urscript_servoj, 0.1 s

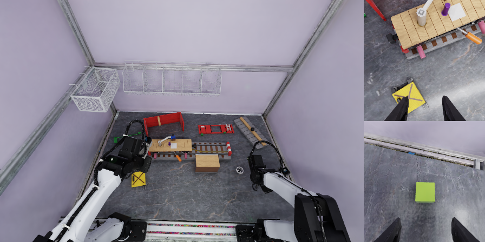R joints 2 81 33 -30 44 72, 229 -416 47, 16 -69 -71, -97 -24 2, 61. L joints -14 64 55 -51 3 5, 268 225 172, 48 -17 -86, -34 -94 0, 41. Camera -51 50 859, 64 1 -77, 3 -100 1
servoj([0.0311, 1.4152, 0.5791, -0.5282, 0.7681, 1.2576]) # right
rq_move(86) # right
servoj([-0.2466, 1.1155, 0.9628, -0.8865, 0.0476, 0.0790]) # left
rq_move(142) # left

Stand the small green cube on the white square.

servoj([-0.0468, 1.4598, 0.5593, -0.3514, 0.7368, 1.1830]) # right
rq_move(73) # right
rq_move(138) # left
